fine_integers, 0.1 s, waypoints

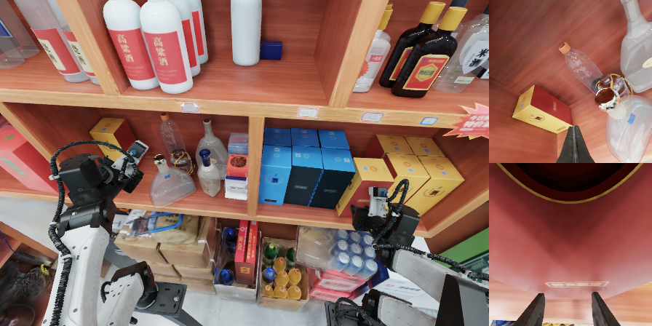R 316 -342 92, 87 6 -49, 4 -100 -5, 45. L 287 381 286, 96 6 -27, -13 -77 -63, 0. Camera -107 12 734, 68 7 -73, 11 -99 0
31589,-34164,9196,-26604,-158,-15545,4470,28747,38129,28574,-20817,6943,-15426,0

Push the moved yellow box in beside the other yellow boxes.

35239,-35133,12011,-25854,-94,-17692,4499,28633,38111,28346,-20843,6944,-15441,64
